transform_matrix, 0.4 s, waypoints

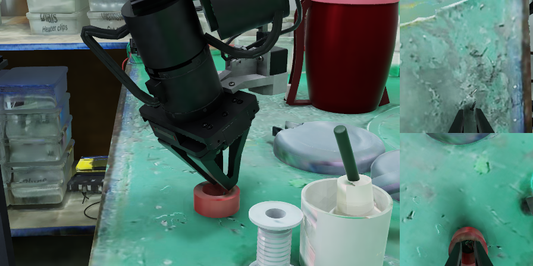R 458 -243 36, 30 25 -92, 62 -78 -1, 16. L 397 48 30, 2 -32 -95, -100 3 -3, 15. Camera 420 -713 256, 3 94 -35, 100 -4 -1
right matrix: 0.721 0.623 0.303 0.458 0.570 -0.782 0.253 -0.243 0.394 -0.010 -0.919 0.036; gripper: 0.016
left matrix: -0.036 -0.999 0.021 0.397 -0.947 0.027 -0.319 0.048 0.319 -0.032 -0.947 0.030; gripper: 0.015

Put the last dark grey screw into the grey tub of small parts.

right matrix: 0.721 0.623 0.303 0.458 0.570 -0.782 0.252 -0.243 0.394 -0.009 -0.919 0.036
left matrix: -0.015 -1.000 -0.017 0.394 -0.955 0.019 -0.295 0.053 0.295 0.011 -0.955 0.011; gripper: 0.016
